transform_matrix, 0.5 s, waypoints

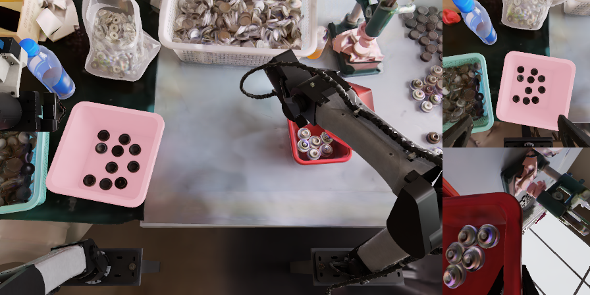R 383 -254 203, 55 -67 -51, 73 7 68, 16. L 268 352 312, 44 0 -90, -2 -100 -1, 93. Camera -2 9 863, 34 0 -94, 0 -100 -1
right matrix: 0.419 0.726 0.545 0.383 0.740 0.075 -0.668 -0.254 -0.526 0.684 -0.506 0.203; gripper: 0.016
left matrix: 0.898 -0.019 0.439 0.268 -0.024 -1.000 0.005 0.352 0.439 -0.015 -0.898 0.312; gripper: 0.093

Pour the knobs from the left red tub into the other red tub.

right matrix: 0.462 0.670 0.581 0.370 0.615 0.230 -0.755 -0.237 -0.639 0.706 -0.306 0.200; gripper: 0.000
left matrix: 0.898 -0.020 0.439 0.268 -0.024 -1.000 0.005 0.352 0.439 -0.015 -0.898 0.312
